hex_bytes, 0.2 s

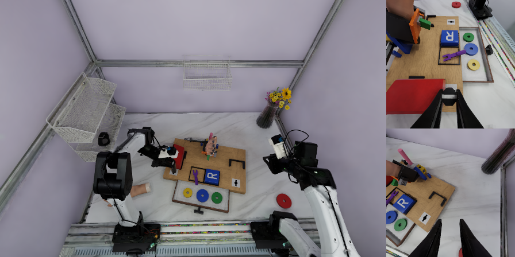R 347 664 378, -23 70 67, 95 0 33, 30. L -95 765 400, 73 66 -14, -19 0 -98, 24. Camera 883, 1 77 63, 100 -1 0

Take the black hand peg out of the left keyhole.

800800800800800800AF58837FE787800800800FFF
